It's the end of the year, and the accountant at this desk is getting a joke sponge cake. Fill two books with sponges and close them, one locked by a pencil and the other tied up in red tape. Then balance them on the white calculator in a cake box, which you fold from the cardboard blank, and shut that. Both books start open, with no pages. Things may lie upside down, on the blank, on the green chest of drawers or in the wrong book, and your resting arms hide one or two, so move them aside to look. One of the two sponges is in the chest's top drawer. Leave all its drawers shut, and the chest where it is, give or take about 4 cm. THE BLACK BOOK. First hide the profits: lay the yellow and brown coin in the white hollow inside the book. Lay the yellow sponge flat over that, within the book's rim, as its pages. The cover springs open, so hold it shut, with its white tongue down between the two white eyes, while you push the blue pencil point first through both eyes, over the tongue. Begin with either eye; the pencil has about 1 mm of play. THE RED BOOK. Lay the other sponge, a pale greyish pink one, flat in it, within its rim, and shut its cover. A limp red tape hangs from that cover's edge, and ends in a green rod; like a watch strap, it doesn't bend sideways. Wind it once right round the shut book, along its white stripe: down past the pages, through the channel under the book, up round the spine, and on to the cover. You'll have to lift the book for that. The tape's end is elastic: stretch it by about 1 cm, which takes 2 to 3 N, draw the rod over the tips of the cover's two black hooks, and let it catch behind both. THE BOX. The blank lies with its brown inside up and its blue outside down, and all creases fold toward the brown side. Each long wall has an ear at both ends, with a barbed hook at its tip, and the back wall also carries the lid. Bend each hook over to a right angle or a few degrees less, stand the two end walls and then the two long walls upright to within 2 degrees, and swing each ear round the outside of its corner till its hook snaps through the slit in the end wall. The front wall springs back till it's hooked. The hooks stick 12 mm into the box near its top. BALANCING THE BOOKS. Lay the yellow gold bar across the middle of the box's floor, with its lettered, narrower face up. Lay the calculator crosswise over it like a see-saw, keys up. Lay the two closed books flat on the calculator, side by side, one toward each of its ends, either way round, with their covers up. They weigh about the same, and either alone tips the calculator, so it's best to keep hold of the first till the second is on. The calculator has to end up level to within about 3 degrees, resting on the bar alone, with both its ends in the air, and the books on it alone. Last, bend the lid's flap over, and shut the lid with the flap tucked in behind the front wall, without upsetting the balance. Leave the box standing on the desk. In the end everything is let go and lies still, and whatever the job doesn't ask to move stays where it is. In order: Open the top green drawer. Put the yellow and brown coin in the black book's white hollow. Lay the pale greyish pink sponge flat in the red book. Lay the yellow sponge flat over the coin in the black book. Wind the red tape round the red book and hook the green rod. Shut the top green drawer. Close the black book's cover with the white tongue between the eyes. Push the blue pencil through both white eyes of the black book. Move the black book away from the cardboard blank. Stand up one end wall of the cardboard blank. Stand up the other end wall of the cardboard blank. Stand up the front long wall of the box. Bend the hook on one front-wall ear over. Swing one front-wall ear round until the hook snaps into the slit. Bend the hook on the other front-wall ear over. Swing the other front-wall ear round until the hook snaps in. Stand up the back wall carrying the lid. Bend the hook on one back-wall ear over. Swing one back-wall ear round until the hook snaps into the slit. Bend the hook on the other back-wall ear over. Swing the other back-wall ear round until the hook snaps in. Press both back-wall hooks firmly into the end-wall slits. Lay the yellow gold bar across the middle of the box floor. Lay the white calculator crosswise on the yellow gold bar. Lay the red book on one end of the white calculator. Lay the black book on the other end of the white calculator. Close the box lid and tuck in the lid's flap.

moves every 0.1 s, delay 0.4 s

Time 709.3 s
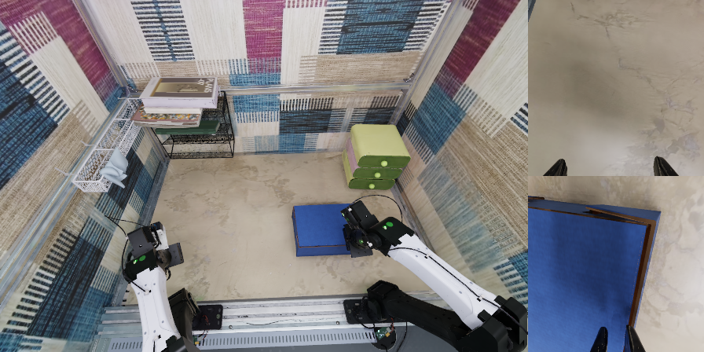C551 R572693330499594534510534406019 L413701319485589543594500534061

R512474512510493501500
R510475513510494501500
R510475514510495500500
R508475515510496500500
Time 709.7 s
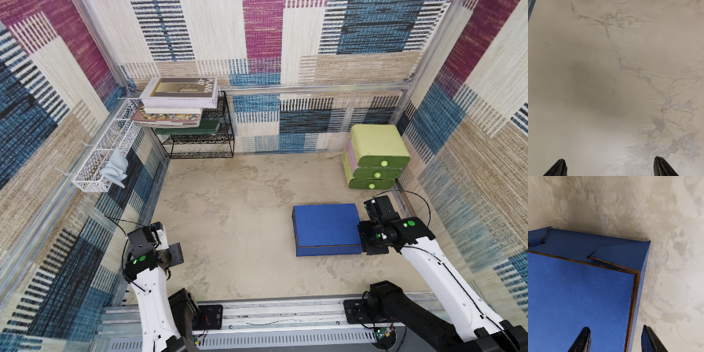C551 R582690330498595532508532406039 L413701319485589543594500534061

R507476515510496499500
R508478515510497499500
R506479515510498499500
R504480515510498499500
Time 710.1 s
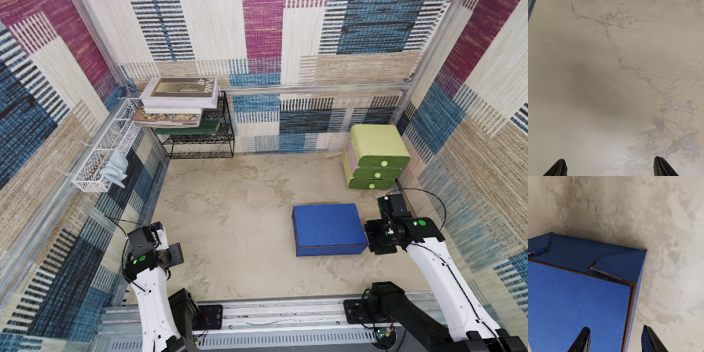C551 R586688329496595532510532406039 L413701319485589543594500534061

R502480515510498499500
R503483516510499498500
R505485517510501497500
R505485517510501497500
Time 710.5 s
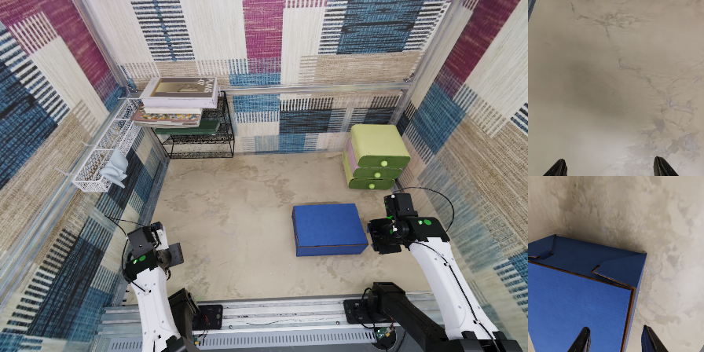C551 R588687329495595532511532406039 L413701319485589543594500534061

R505485517510501497500
R505485517510501497500
R505485517510501497500
R505485517510501497500
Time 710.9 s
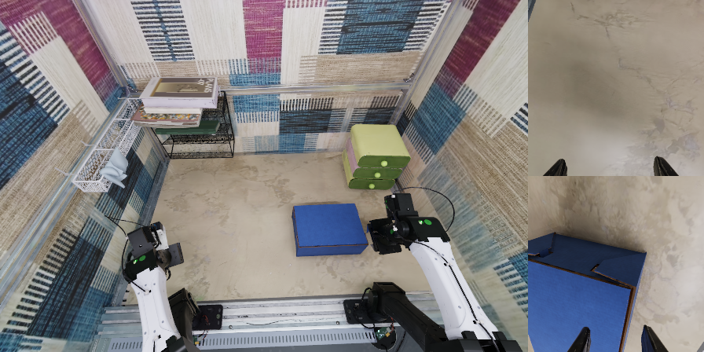C551 R588687329494595531512532406039 L413701319485589543594500534061

R506485517510501497500
R506484517510502497500
R505485516509501498500
R504485514509501498500
R504486514508501498500
R503486514508501498500
R503486514508501498500
R504485514509501498500
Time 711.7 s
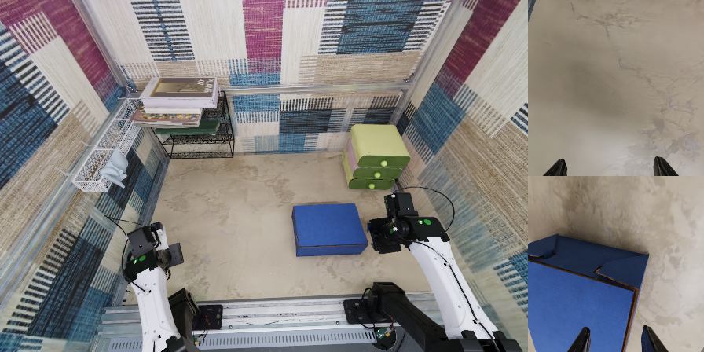C551 R588687330495594533512533406039 L413701319485589543594500534061

R504485514509501498500
R504485514509501498500
R503485513508501498500
R504485513508501498500
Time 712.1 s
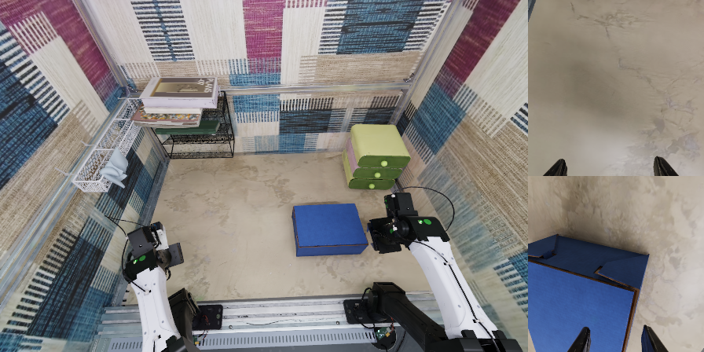C551 R588687330495594532512533406039 L413701319485589543594500534061

R504485513508501498500
R504486513508501498500
R503486513508501498500
R503486513508501498500
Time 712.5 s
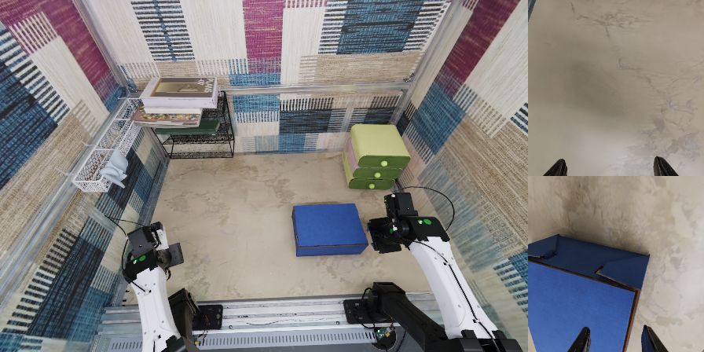C551 R588687330495594533512533406039 L413701319485589543594500534061

R504485513508501498500
R504485513508501498500
R504486513508501498500
R504485513508501498500
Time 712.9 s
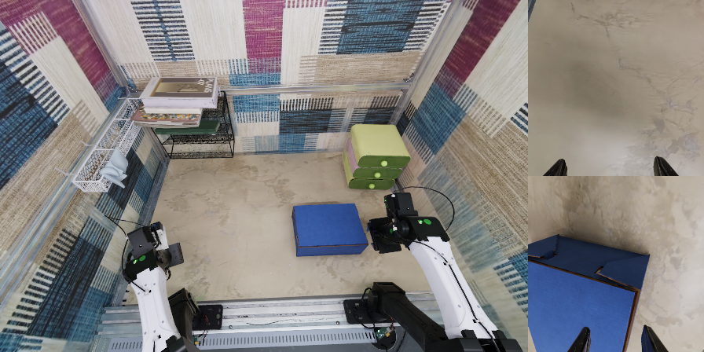C551 R588687330495594533512533406039 L413701319485589543594500534061

R504486513508501498500
R504486513508501498500
R503485513508501498500
R503486513508501498500
R503486513508501498500
R504485513508501498500
R504486513508501499500
R504485513508501499500
done
